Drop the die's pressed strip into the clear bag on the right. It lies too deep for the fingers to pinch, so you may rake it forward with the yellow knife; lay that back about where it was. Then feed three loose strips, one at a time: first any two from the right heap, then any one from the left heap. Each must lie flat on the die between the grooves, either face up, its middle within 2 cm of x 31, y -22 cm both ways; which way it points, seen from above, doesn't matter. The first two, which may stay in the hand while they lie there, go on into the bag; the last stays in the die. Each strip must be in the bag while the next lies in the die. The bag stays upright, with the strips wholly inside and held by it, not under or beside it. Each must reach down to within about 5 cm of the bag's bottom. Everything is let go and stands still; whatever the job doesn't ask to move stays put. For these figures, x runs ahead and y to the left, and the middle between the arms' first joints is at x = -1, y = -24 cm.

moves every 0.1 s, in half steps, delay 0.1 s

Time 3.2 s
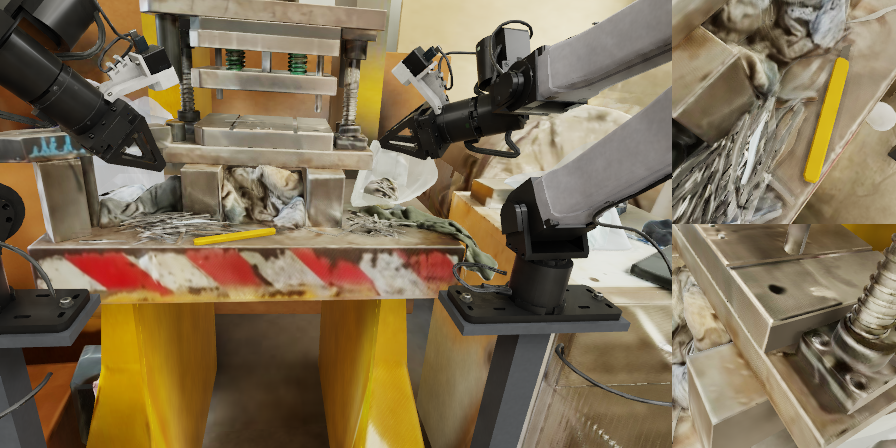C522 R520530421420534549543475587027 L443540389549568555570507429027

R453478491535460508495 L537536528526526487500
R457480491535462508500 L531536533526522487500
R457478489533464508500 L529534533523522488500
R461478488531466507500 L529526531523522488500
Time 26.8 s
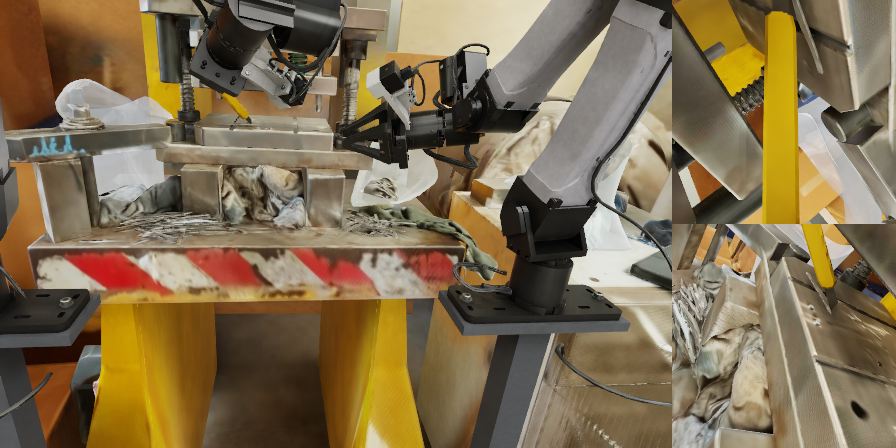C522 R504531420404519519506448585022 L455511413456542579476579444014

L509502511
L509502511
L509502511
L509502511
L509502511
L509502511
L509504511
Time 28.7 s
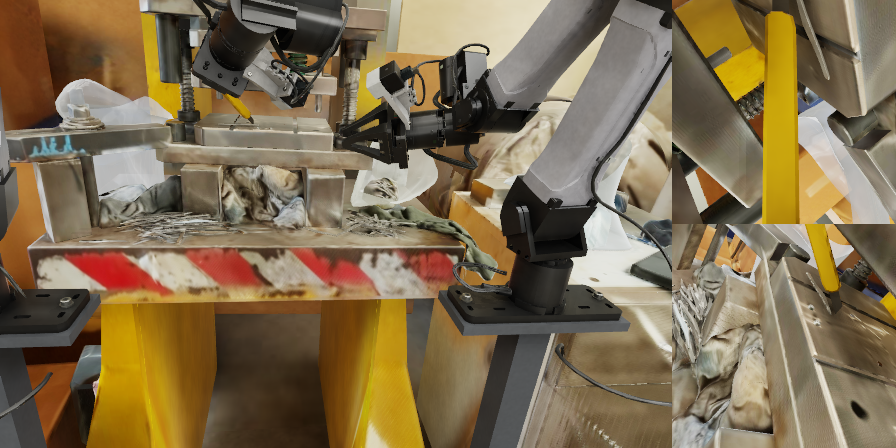C522 R504531420404519519506448585022 L456511414456541580474579445014

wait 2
L499498492500502498490
L496496483500504498490
L490496477500506498490
L485496474500508498490
L485496474500506500490
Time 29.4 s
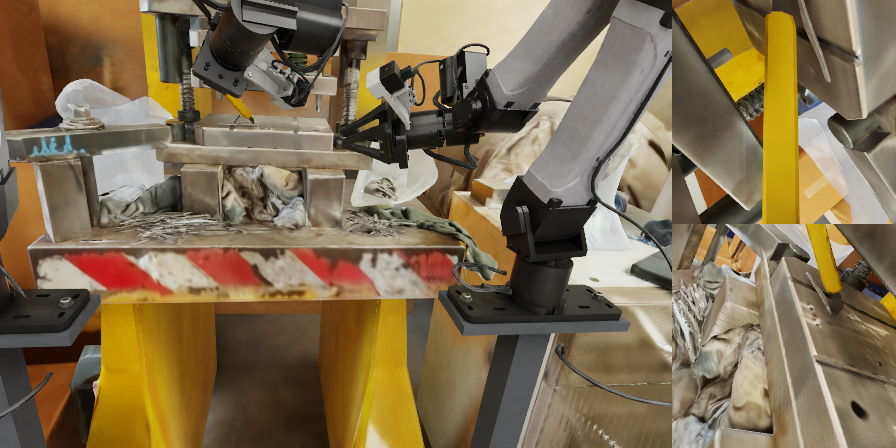C522 R504531420404519519506448585022 L456511414456541580475580445014

L483494472500506500490
L483494472500506502490
L479494470500506502490
L481494472498506502490
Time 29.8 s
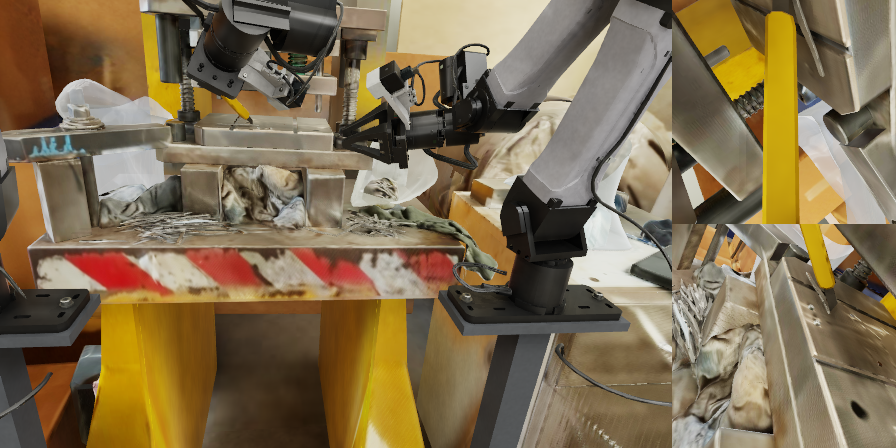C522 R504531420404519519506448585022 L455511412458541581474580446014

L482494478
L486496482
L485498486
L485498486
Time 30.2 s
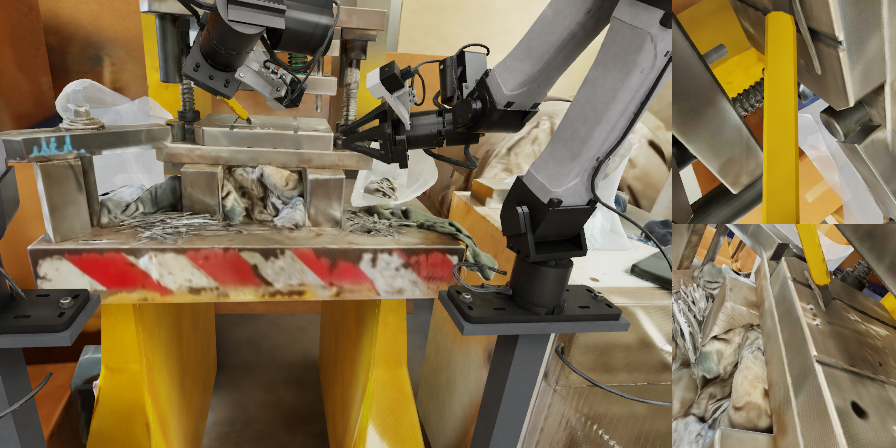C522 R504531420404519519506448585022 L454511411459541581474580446014

L487496487
L487496487
L487496487
L487496487
L487496487
L487496487
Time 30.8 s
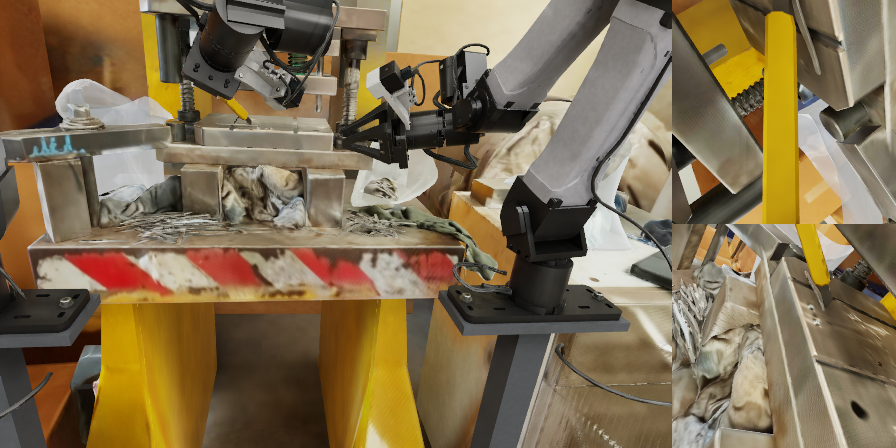C522 R504531420404519519506448585022 L454511411459541581474580446014

L489496489
L493496491
L495498493
L496498496
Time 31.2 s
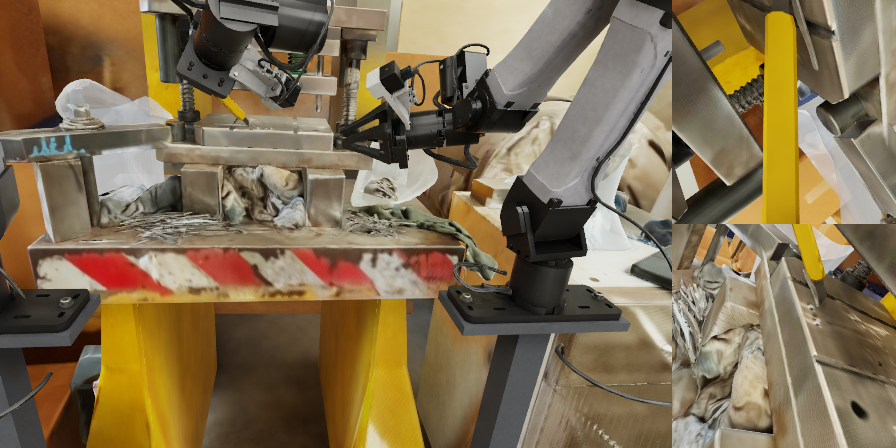C522 R504531420404519519506448585022 L453511410460542581473580446014

L496498496
L496498496
L496498496
L496498496
L496498496
L496498498
L496498498
L496498498
L496498498
L496498498
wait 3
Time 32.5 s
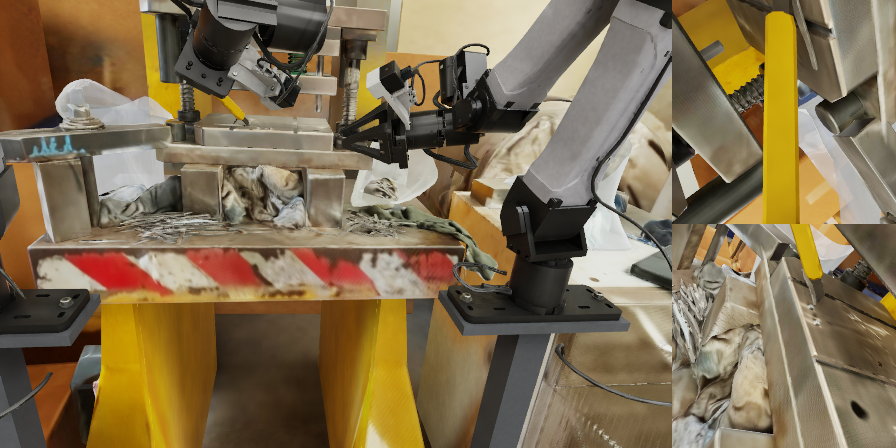C522 R504531420404519519506448585022 L453511409460542582473580446014

hold
hold
hold
hold
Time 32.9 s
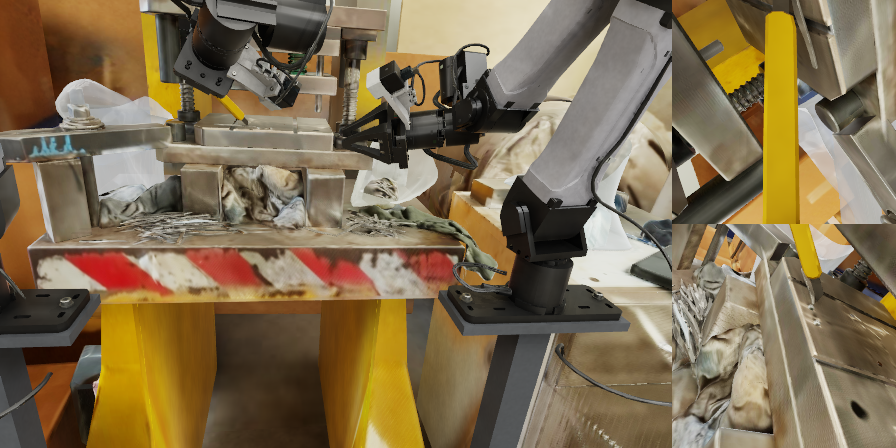C522 R504531420404519519506448585022 L453511409460542582472579446014

hold
hold
hold
L493500493500502504490
L488502485
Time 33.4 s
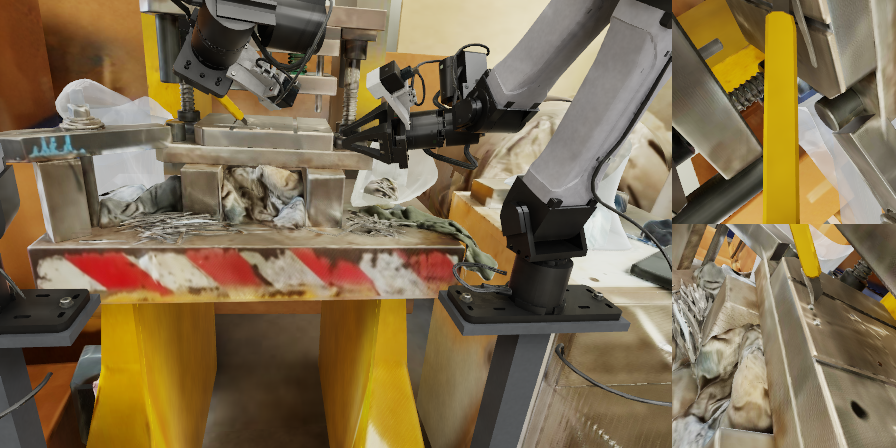C522 R504531420404519519506448585022 L453511409460542582472579446014

L488502485
L492500483500504502490
L494500485502504500490
L496502483502506498490
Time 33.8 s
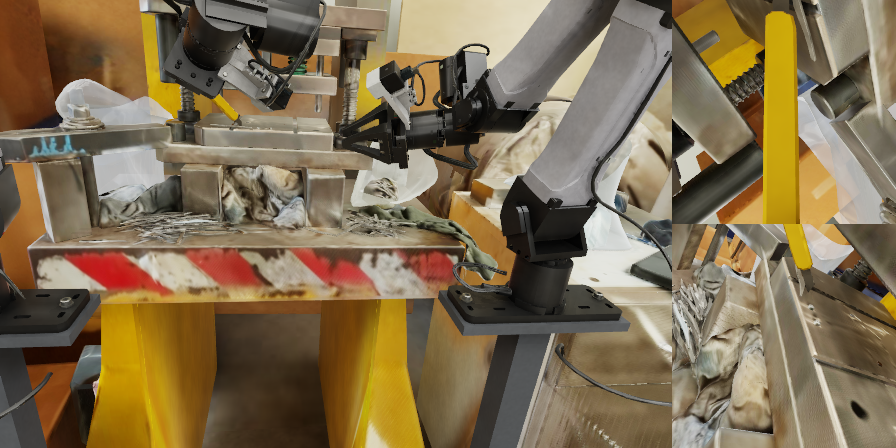C522 R504531420404519519506448585022 L451511407460540582469579446014

L496502483500506498490
L499502488
L503500494
L510500501498502496490
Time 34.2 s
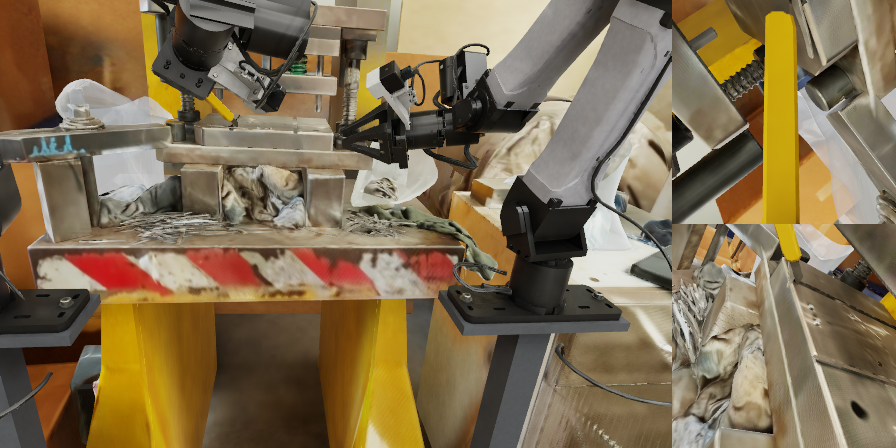C522 R504531420404519519506448585022 L450511404462540584467579448014

L516500504499502494490
L516500504499502494490
L516500504499502492490
L516500504499502492490
L516500504499502492490
L516500504499502492490
L516500504499502492490
L516500504499502492490
L514500503499500492490
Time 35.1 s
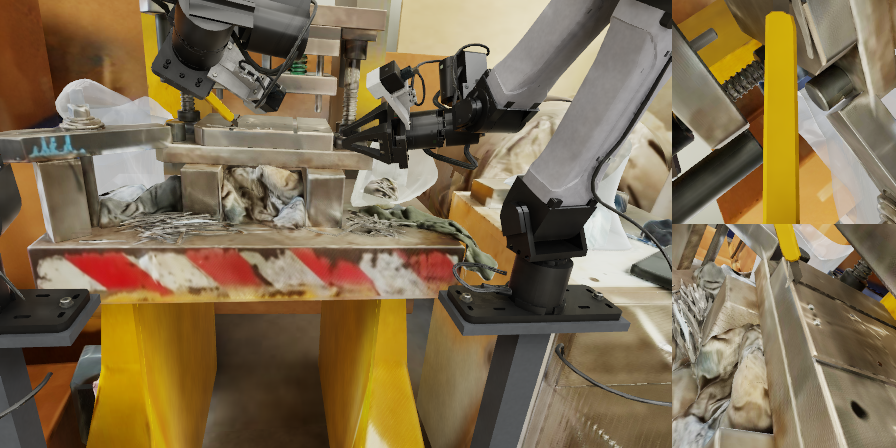C522 R504531420404519519506448585022 L450511404463540584467578448014

L512502503499500492490
L512500503501500494490
L510502503501500494490
L510502503501500494490
L510500503501500494490
L510500503
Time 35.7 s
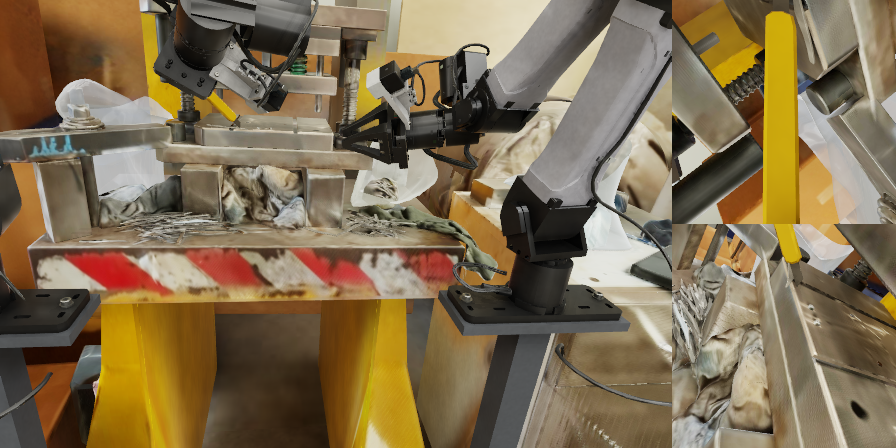C522 R504531420404519519506448585022 L450511405463540584467579448014

L508500503
L508500503
L508500503
L508500503
L508500503
L508500503
L506500501
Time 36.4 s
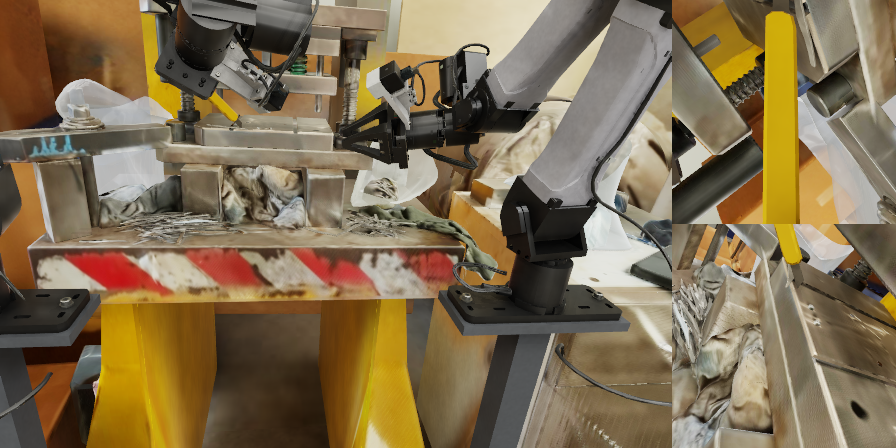C522 R504531420404519519506448585022 L451511405464541584467579448014

L504500500
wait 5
L498474502505498488490
L494450501508498477490
L488470479505508474490
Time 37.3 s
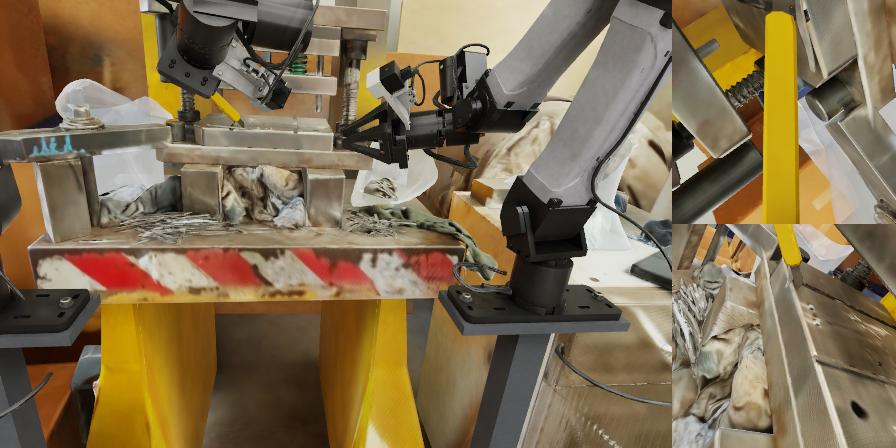C522 R504531420404519519506448585022 L452511405465543583470579447014

L481494456501518476490
L481510456498518484490
L487534472492510483490
L495546491487500474490
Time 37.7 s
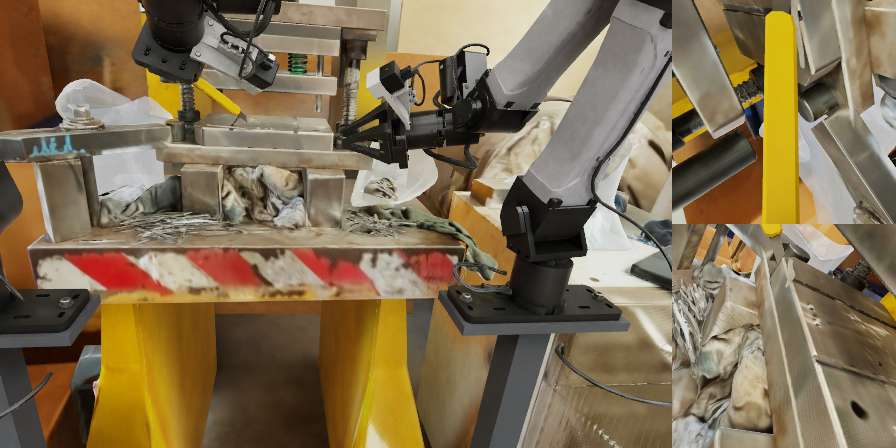C522 R504531420404519519506448585022 L450509399477548585476582447014

L500556496483496466490
L504556496482496460490
R495498493496506504500 L506554501481494456490
R491498489489514505500 L510556499481496454490
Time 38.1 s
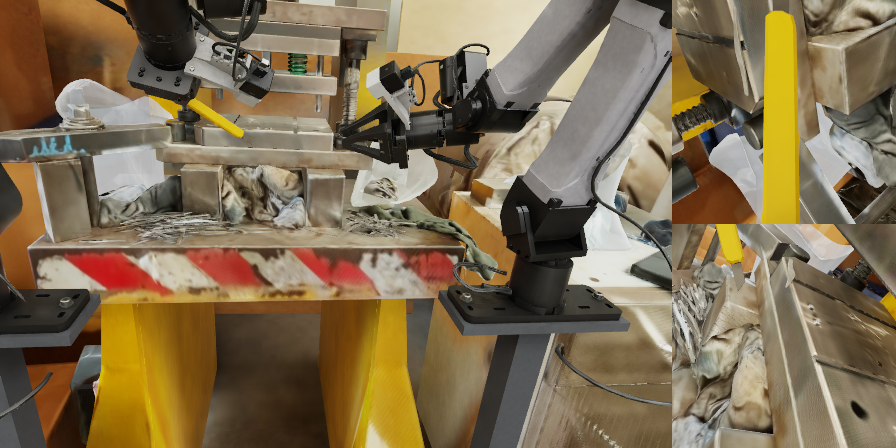C522 R504531420404519519506448585022 L450518396486561578489577437014

R488498483485520506500 L514556499481496452490
R490492483483526508500 L518554498479496452490
R486482484480534514500 L520552500479496452490
R480478484476540518500 L522552502479496450490
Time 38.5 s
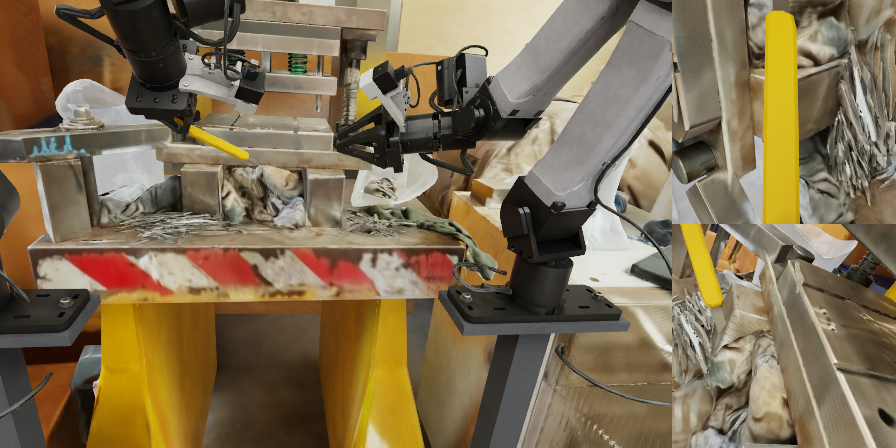C522 R501531416405519523512454588022 L450527394499573568506568427014

R477482486470544517500 L522554502479496450490
R480484496466550517500 L524550503481496450490
R481478510468554519500 L528546505481498448490
R482474518468558521500 L529544507481498448490
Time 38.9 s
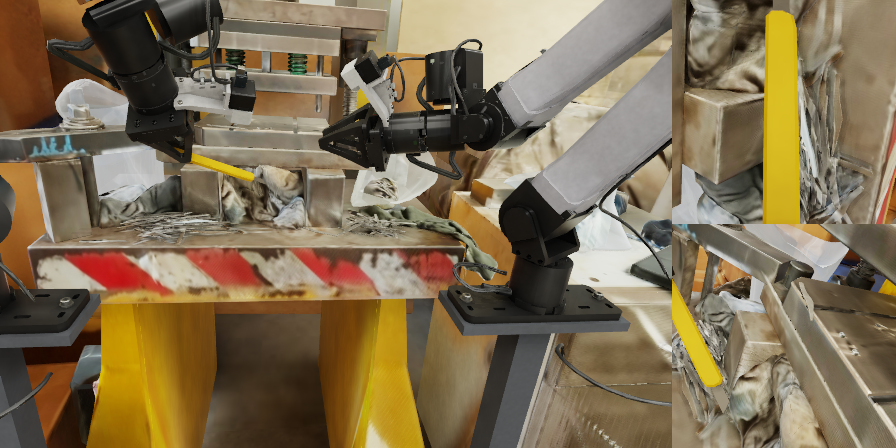C522 R496530410406518530522465591022 L450536393511580559520556420014

R481476526468558521500 L531542511482498446490
R481468532471558523500 L533540512482500446490
R478464538475556524500 L535542512482500446490
R476460540475556526500 L535544514480500446490
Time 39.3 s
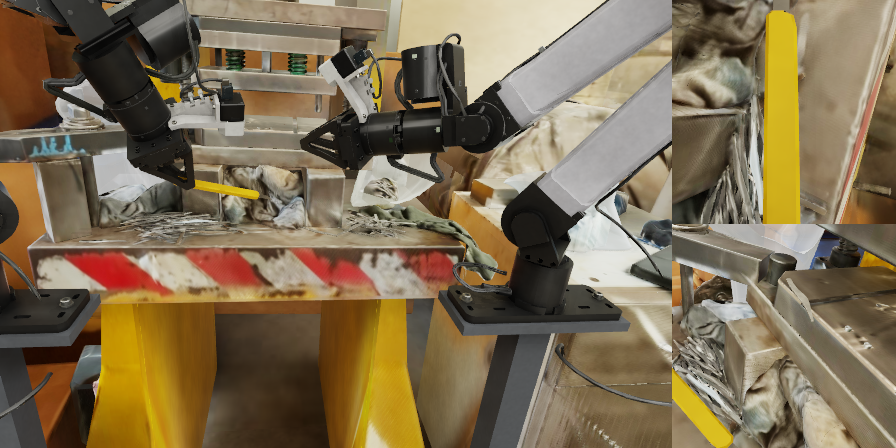C522 R490530407412521543540482590022 L451545393526584548534538414014

R476456540477554528500 L535532514485500452490
R474452537477554530500 L533522516488500457490
R486456533485544525500 L531514513490500461490
R501462528492532521500 L525516515490496463490
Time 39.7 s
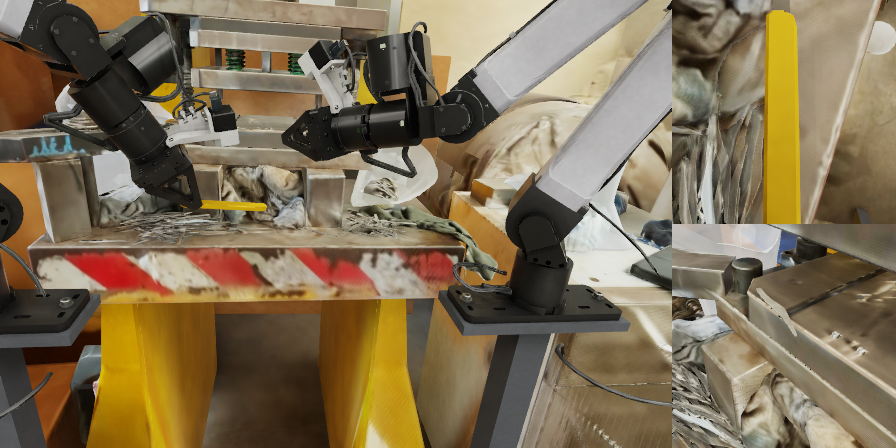C522 R483529409422524558559497581022 L453553394543582538543518411014

R511472525498522516500 L523530514486496460490
R508476519501516512500 L521540512485494456490
R504476515501512510500 L519532512488496463490
R503476512501510510500 L521520512497498472490
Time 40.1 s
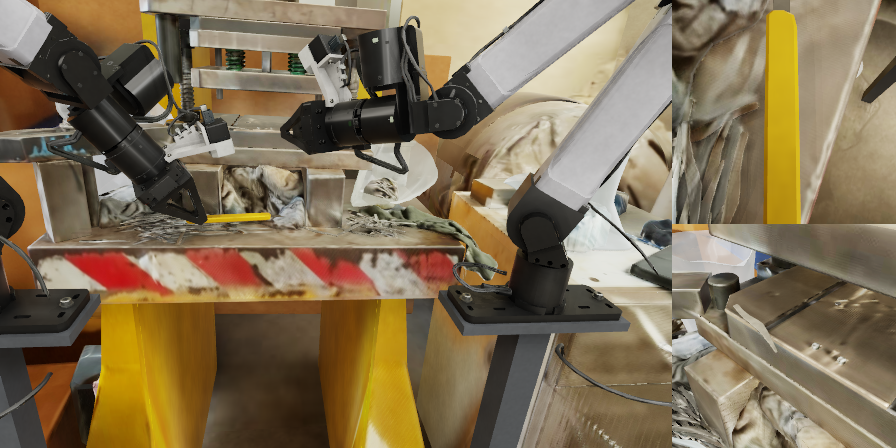C522 R483528411426523563565501576022 L454560394554578531547502412014

R503476510501510510500 L521510514504498478490
R501476510501508510500 L515516514504498482490
R501476510503508510500 L507520509503496486490
R501476510503508508500 L505514511503496488490
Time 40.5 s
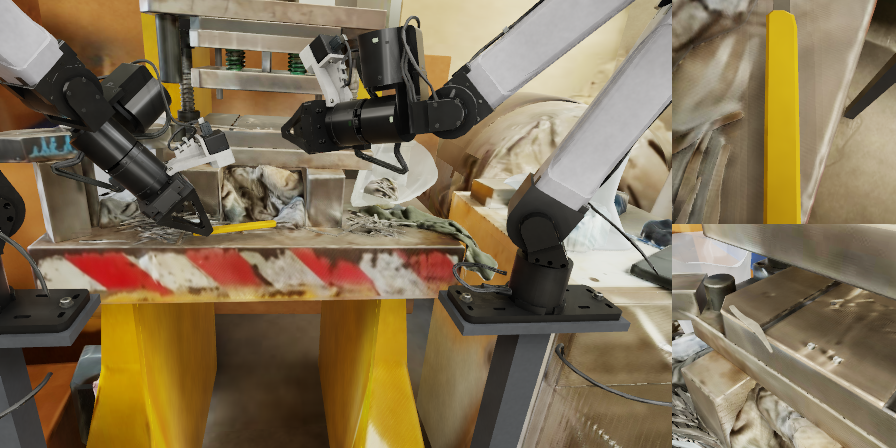C522 R483528411427523564566501575022 L456564395560575528546497411014

R501476510503508508500 L503510510503494490490
R501476510503508508500 L503510512503494492490
R501476510503508508500 L499516508503494492490
R501476510503508508500 L497516506503494494490
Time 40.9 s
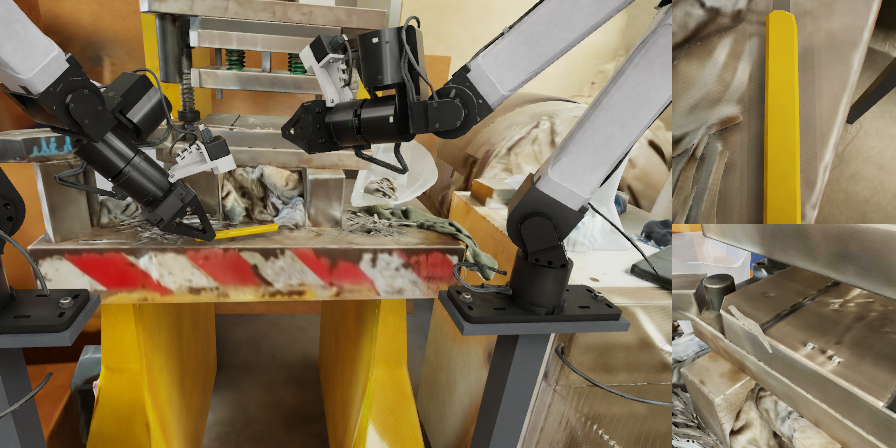C522 R484528411427523564566501575022 L457566395561574529546497411014

R499476508503506508500 L497510506503496494490
R498478504501504508500 L499504508503494494490
R498484502501502508500 L497500508504496496490
R496488500501500506500 L493500507508496499490
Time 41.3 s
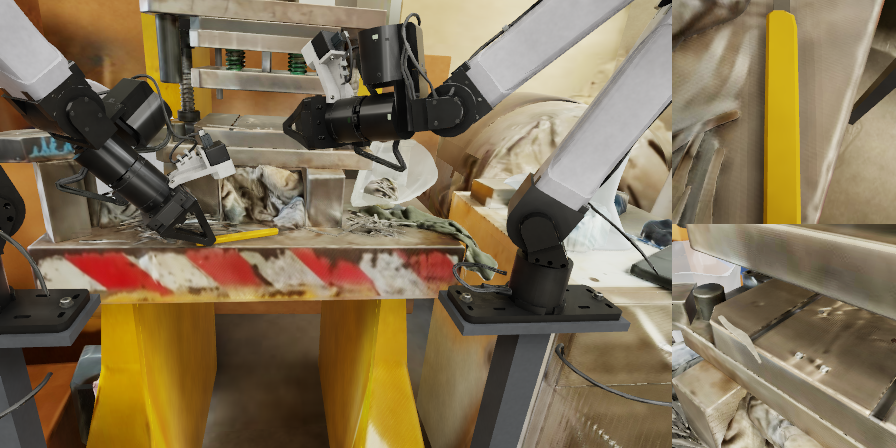C522 R484526412429521567568501573022 L457567395562573529546497411014

R496488500 L493502507506496501490
R498490500 L493502507506496501490
R498492498 L493502507506496499490
R498492498 L493502507506496499490
R498492500 L493502507506496499490
R498492500 L493502507506496499490
R496492498 L493502507506496499490
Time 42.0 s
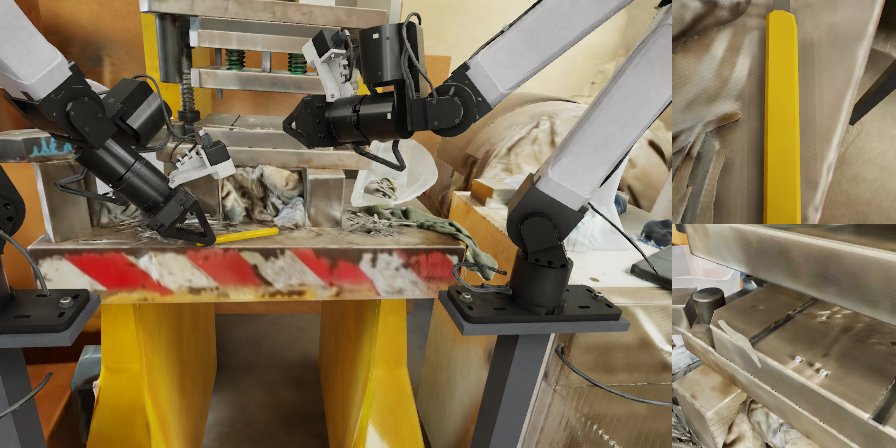C522 R484526412428520567569502573022 L457567395562573529546497411014

R498492498 L495500508506496501490
R498492500 L495500506
R498492498 L496500504
R498492498 L496500504
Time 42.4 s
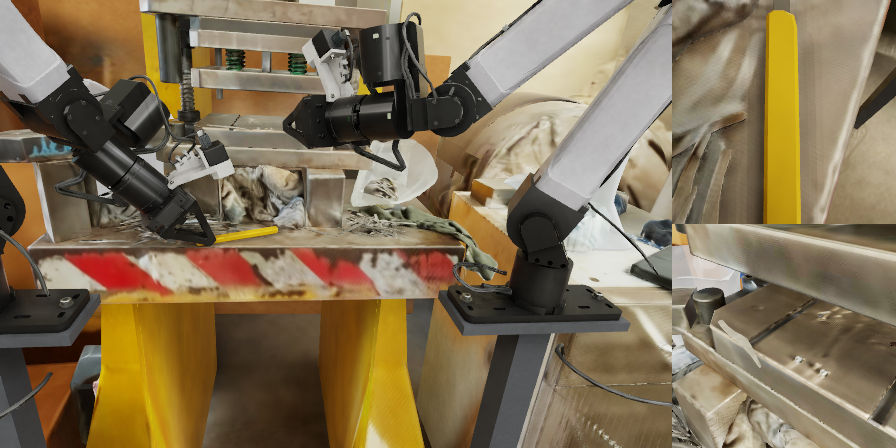C522 R484526412428520567569502573022 L457567396562572531546498411014

R498492500 L496500502
R498492500 L496500502
R498492498 L496500502
R498492498 L496500502
R498492498 L496500502
R498492498
R498492500
R498492498
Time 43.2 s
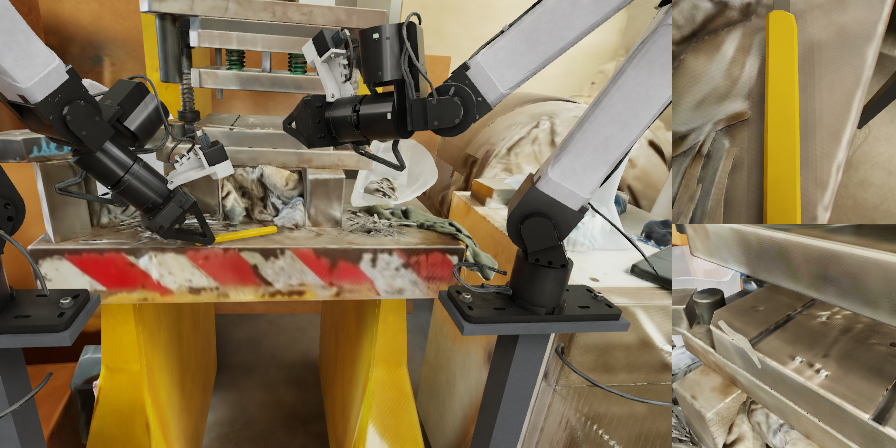C522 R484526412428520567569502573022 L457567396561572532547499412014

R498494498
R498496498
R498496500
R498496500
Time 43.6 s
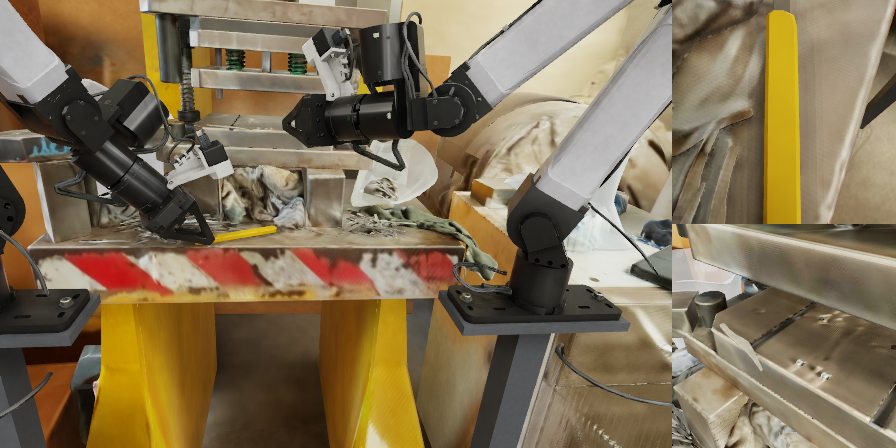C522 R484525412428520567568502573022 L456567396561572533547500412014

hold
L500500498498500500515
L500500498498500500515
L500500498498500500513
hold
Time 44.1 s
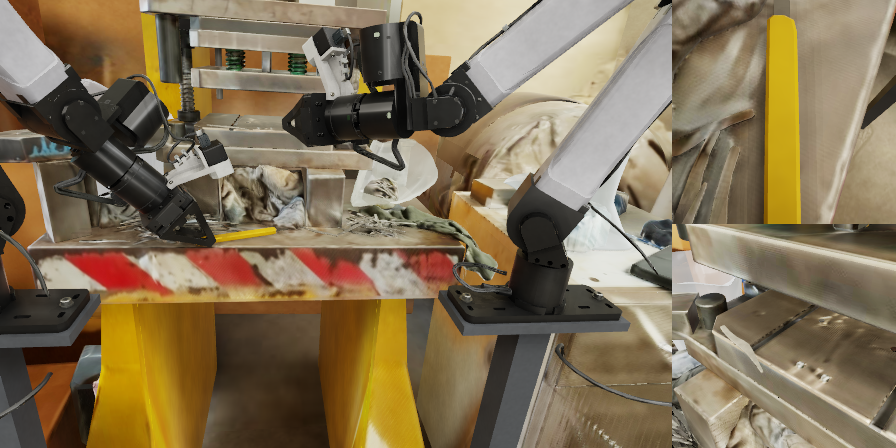C522 R484525412428519567568503573022 L456567396561572533547500412028

hold
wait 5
L497474494498504498500
L495448487498506498500
L483424486503504492500
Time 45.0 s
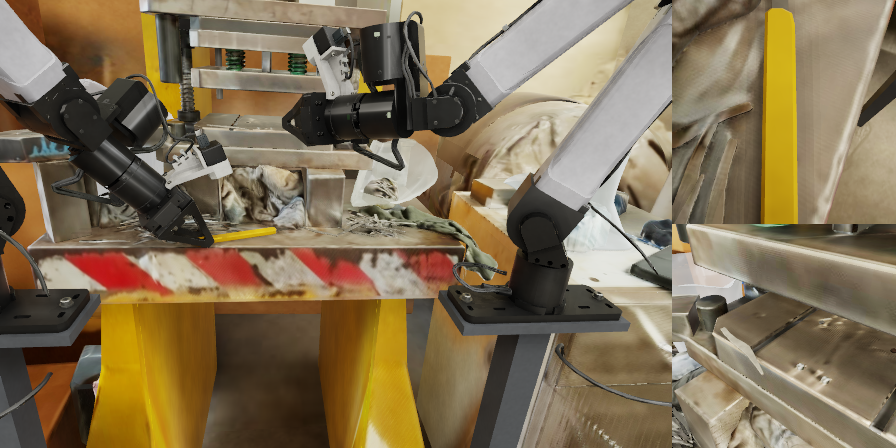C522 R484525412428519567568503573022 L456567396560573532548499412028

L475414487507504491500
L472434481505504494500
R485498510500502500505 L467442474503504494500
R470494521500502500505 L465438474505504492500
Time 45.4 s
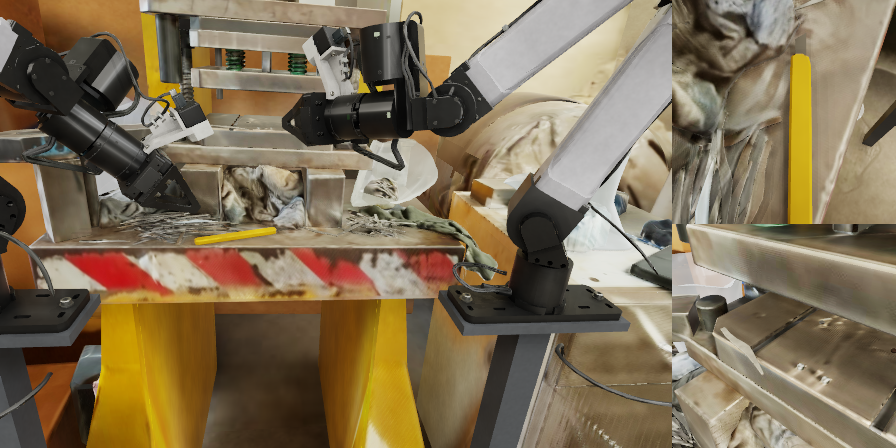C522 R483525412428519567568503573023 L451553395563567539550503414028

R461490530 L458428475511502489500
R475490524500504500500 L478442480509506491500
R476494522 L482442480509506491500
R471502523498502496500 L480434482509506489500
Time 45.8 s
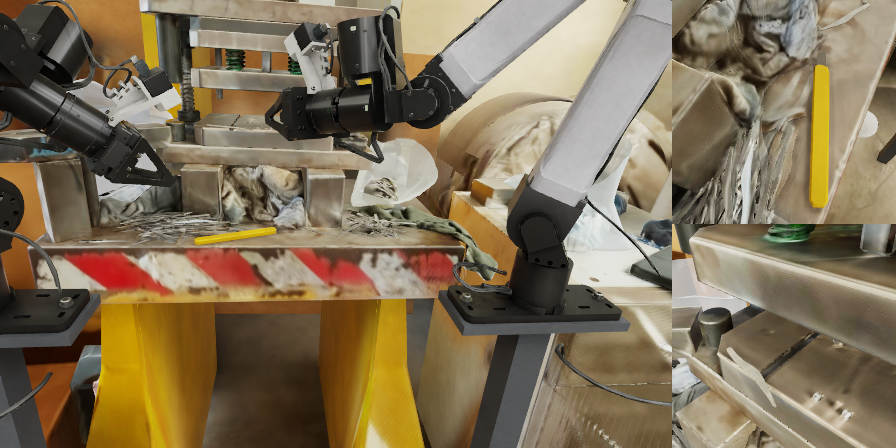C522 R477524415428519567569503573027 L444544394564561547554507416028

R465510528497504494500 L467418486513500487500
R478510522497504494500 L483430488513504489500
R486516521497504492500 L490432485513508487500
R488524521495504487500 L486430484511506487500
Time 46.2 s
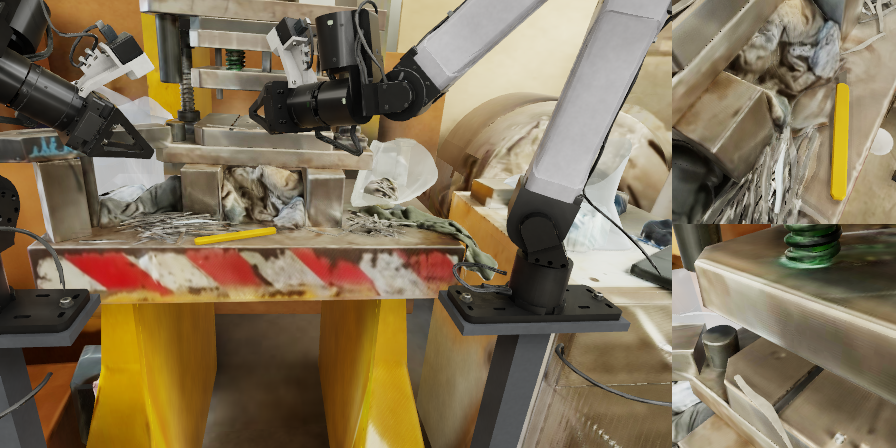C522 R471523418428520567569503573027 L437534394564555554559510420028

R481532526494504485500 L473412489516502486500
R492532521496504485500 L489428489515506488500
R498534520496506485500 L497434486515510488500
R502532518495504487500 L498442484511510487500
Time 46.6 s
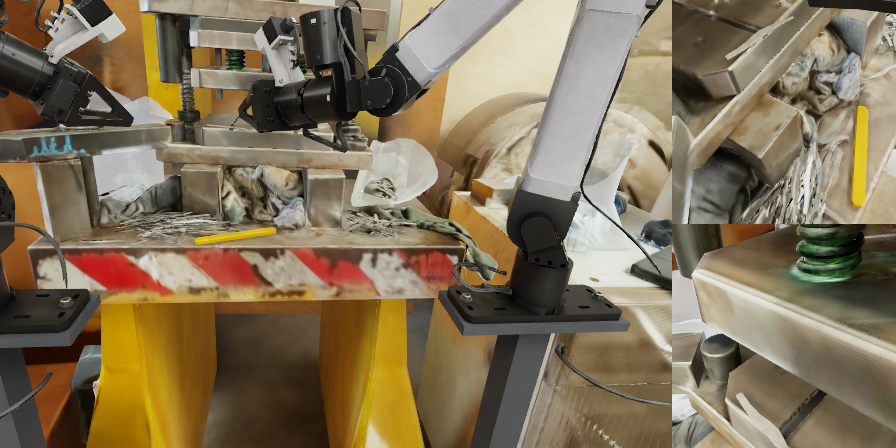C522 R467523420429521567569502572027 L432524394563548561564513424028

R500530520495504487500 L489432489513506487500
R502528520495506487500 L493436491513508489500
R504528517495504487500 L501450490509510489500
R507528513495504489500 L507466489505512490500
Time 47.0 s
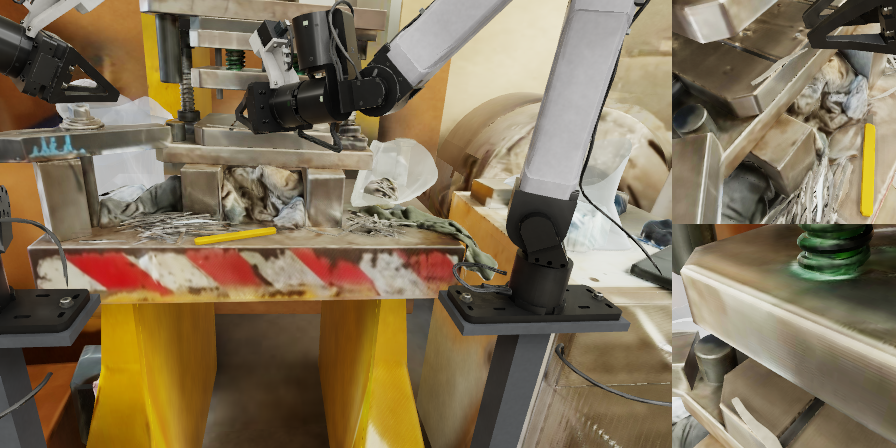C522 R465524422430522568570502572027 L428516393563542565566516426028

R504532517495504487500 L509476491503510490500
R500532520495506487500 L511482493503510492500
R497532524495506487500 L511486495501508492500
R502530522495506489500 L508484497501506494500
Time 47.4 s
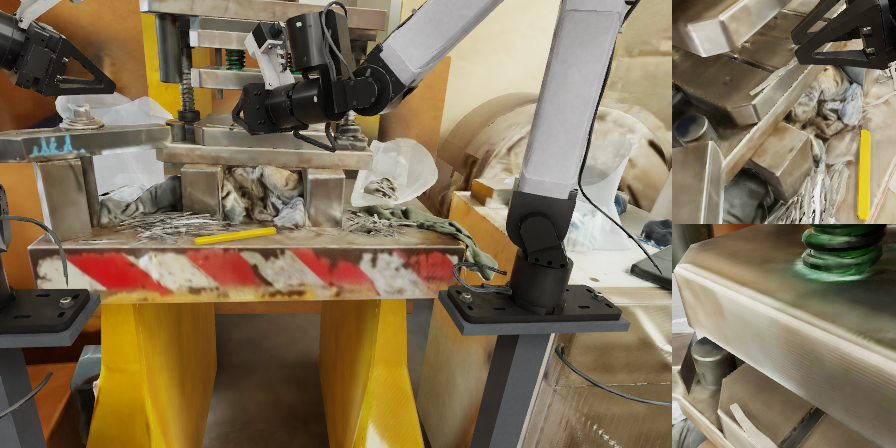C522 R463525423430524568570501572027 L428514392565540565564516425028

R508528519497506490500 L508486499501506494500
R513526513497504490500 L506486499501506494500
R511518507499504494500 L506486501501506494500
R510512505498502496500 L506484501501506494500
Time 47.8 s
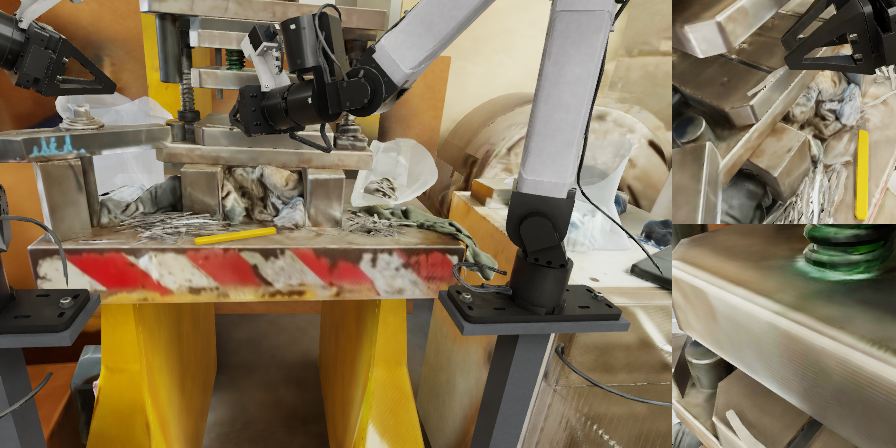C522 R462526424431524568570501571027 L428514392565540564564516425028

R508510503 L506484501501504494500
R508510503 L506484501501504494500
R510510505 L506484499501504494500
R511510507 L506484501503504494500
R511510507 L506484501503504494500
R509510507 L506484499501504494500
R509510507 L506484499503504494500
R510510505 L506484501503504494500
R508510503 L506484499501504494500
R508510503 L506484499501504494500
R508510503 L506484501503504494500
R510510505 L506484501501504494500
R510510505 L506484499501504494500
R508510503 L506484501503504494500
R508510503 L506484501503504494500
R508510503 L506484501501504494500
R508510503 L506484499503504494500
R508510503 L506484499503504494500
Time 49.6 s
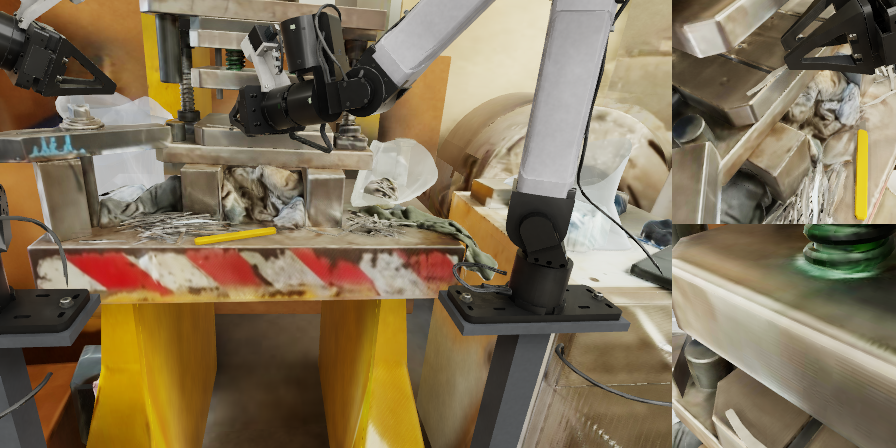C522 R462526424431525568570501571027 L428514392565540564564516425028

R506508503 L506484499503504494500
R504506500 L506484501501504494500
R504504500 L506484501501504494500
R504504498 L506486501501504494500
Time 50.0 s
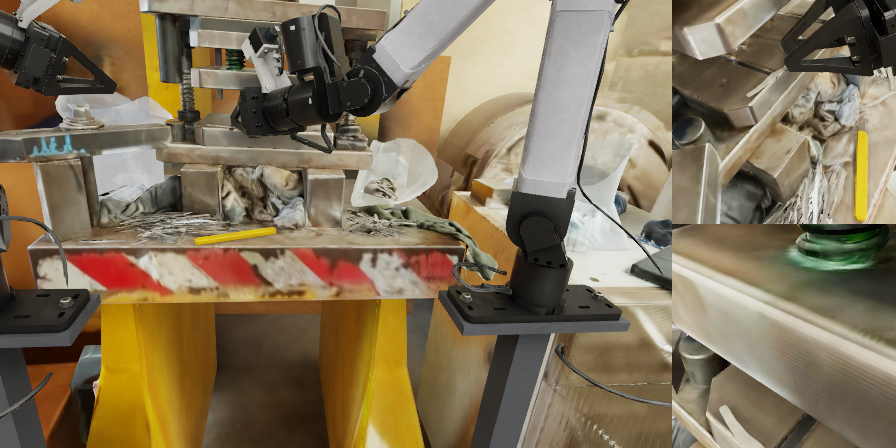C522 R463527424432525568571500571027 L428513392565540564564517425028

R504504500 L506490499501504494500
R504504500 L506490501501504494500
R504502498 L504492500500504496500
R502504498 L504492500
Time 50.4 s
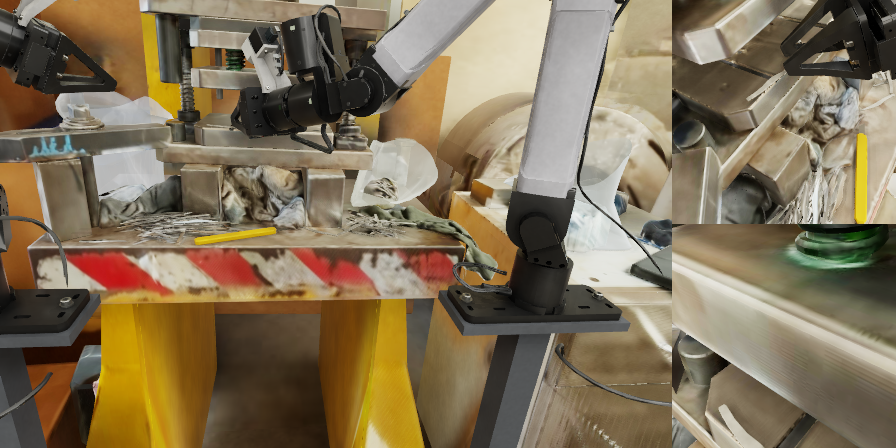C522 R463527425432526568571500571027 L429513392566539564564517425028

R502504498 L504492500
R502502498 L504492500
L504492500
R502502498 L504492500
L504492500
L504494500
L502498498
hold
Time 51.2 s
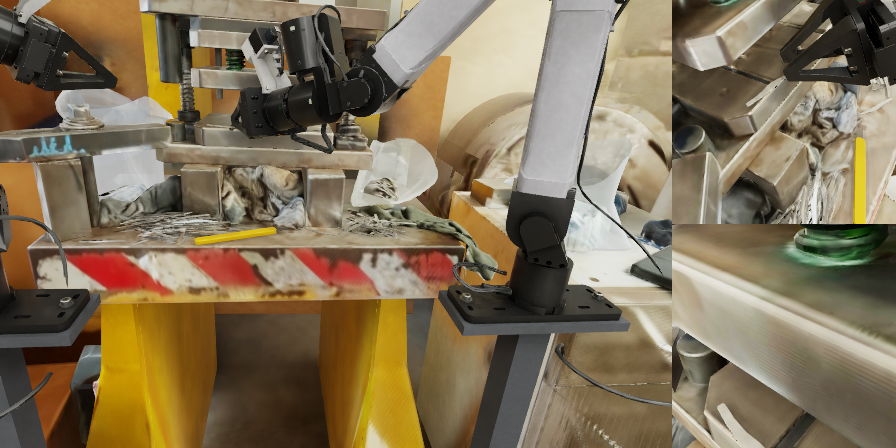C522 R463527425432526568571500570027 L429512392567538564563516424028

hold
R508518503498502496500
R514532505497502494500
R515542508495504489500
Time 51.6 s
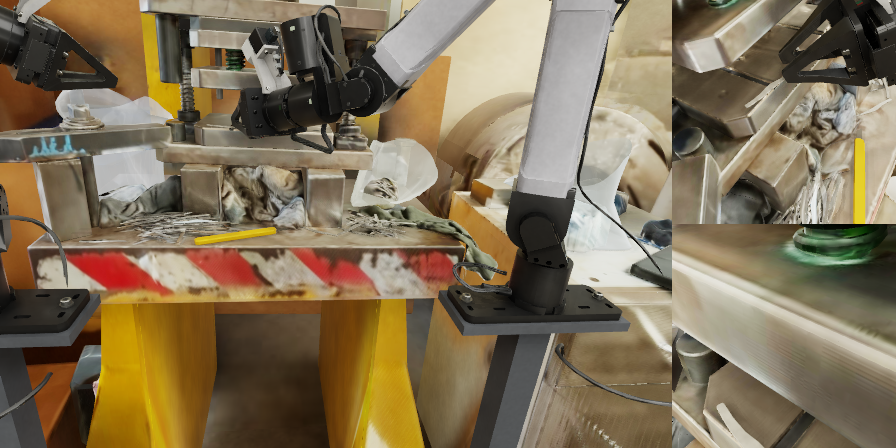C522 R463527425432526569571500570027 L429512392567538564563516424028

R513538507495502491500
R508536503497502492500
R504540500495500491500
R504538500495500491500
